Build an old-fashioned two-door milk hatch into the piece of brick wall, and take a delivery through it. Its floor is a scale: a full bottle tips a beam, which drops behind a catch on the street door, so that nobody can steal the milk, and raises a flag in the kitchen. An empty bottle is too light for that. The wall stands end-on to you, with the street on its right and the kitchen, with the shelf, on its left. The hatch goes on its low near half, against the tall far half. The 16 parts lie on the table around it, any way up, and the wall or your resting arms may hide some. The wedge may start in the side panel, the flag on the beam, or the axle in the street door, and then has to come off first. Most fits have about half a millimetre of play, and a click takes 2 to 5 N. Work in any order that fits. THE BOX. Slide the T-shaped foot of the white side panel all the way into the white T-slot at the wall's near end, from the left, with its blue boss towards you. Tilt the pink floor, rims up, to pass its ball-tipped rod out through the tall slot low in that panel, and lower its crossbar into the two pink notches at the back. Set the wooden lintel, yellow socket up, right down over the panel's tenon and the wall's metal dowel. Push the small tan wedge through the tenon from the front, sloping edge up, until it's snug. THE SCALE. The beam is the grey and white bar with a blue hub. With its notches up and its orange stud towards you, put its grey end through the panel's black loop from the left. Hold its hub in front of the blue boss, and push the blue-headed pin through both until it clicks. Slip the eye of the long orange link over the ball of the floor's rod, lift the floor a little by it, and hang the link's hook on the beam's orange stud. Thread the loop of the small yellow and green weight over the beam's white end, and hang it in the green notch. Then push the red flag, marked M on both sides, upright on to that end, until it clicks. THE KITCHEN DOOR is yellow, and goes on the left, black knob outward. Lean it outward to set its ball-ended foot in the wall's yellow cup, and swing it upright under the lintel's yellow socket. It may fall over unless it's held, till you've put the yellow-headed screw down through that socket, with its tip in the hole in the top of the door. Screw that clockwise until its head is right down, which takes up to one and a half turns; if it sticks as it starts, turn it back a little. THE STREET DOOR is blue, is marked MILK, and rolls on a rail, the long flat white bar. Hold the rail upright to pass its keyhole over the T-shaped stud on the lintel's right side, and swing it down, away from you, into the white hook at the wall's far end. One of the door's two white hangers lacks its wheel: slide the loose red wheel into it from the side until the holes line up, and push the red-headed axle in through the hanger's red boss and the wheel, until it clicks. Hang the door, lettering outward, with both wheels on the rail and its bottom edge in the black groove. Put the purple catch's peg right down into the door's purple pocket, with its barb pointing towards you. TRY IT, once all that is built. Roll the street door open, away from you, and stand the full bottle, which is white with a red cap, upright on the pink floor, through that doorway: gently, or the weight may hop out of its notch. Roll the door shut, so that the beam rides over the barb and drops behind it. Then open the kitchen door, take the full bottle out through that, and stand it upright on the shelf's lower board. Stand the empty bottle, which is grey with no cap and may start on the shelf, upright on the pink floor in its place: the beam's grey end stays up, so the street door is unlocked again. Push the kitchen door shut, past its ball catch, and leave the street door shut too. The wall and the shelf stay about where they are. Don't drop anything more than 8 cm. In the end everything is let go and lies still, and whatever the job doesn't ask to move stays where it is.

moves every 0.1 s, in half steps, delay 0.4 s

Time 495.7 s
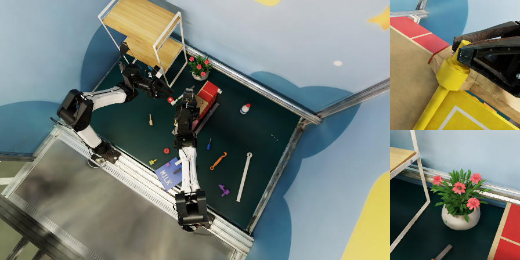C578 R495695333514527595599500485022 L473701337594503467473452417030

R520506487496554500500
R518506487496550500500
R516506488496546500500
R514504489497538499500
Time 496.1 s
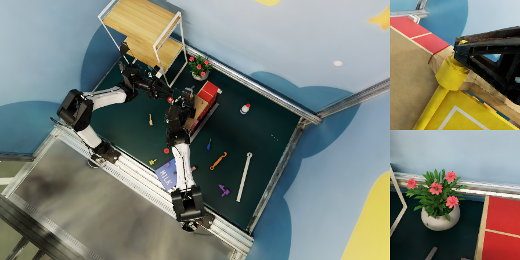C578 R496695333537527589592501461022 L473701337594503467473452417030

R512504490497534499500
R509502492498528501500
R507502493498524501500
R505500497500522500500
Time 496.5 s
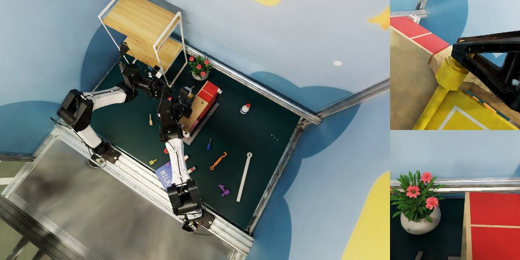C578 R496695333554528579583500444022 L473701337594503467473452417030

R503498498500520500500
R503498498500516500500
R502498496500510500500
R501498497501506502500
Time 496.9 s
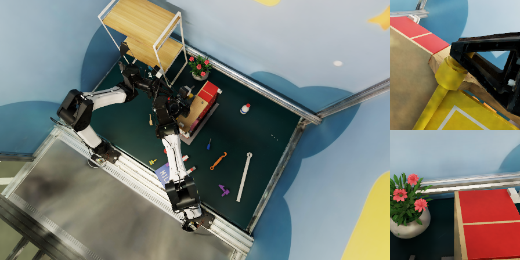C578 R497695333562529573576500435022 L473701337594503467473452417030

R502498499500506500500
hold
hold
hold
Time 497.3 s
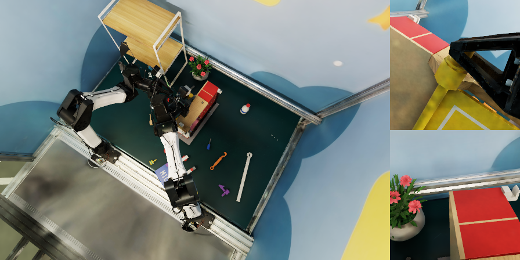C578 R497695333566529570573500431022 L473701337594503467473452417030

hold
hold
hold
R502498499502500499514
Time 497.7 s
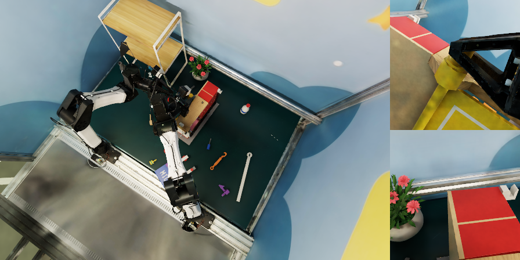C578 R497695333567529569572500430022 L473701337594503467473452417030

hold
R500498500502500499516
R500498500502500499507
hold
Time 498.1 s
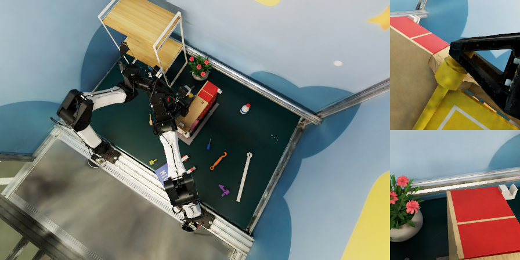C578 R497695333567529568571500430024 L473701337594503467473452417030

hold
hold
hold
hold
